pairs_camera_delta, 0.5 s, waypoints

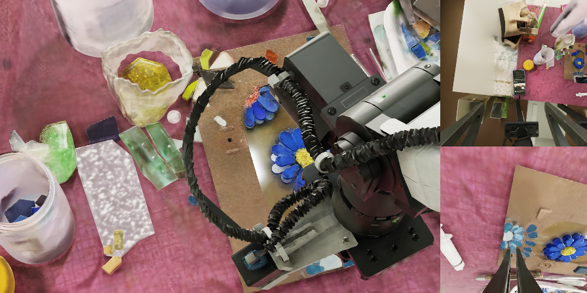R 117 80 777, 1 38 92, -46 -82 34, 9. L -259 139 446, -17 -7 98, 94 -32 13, 94. Camera 772, 0 -38 -92

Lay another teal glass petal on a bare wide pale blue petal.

R: position x=-1 y=+1 z=+0 rotation rx=+0.0 ry=-0.1 rz=-0.1 grip=+15 | L: position x=+0 y=+0 z=+0
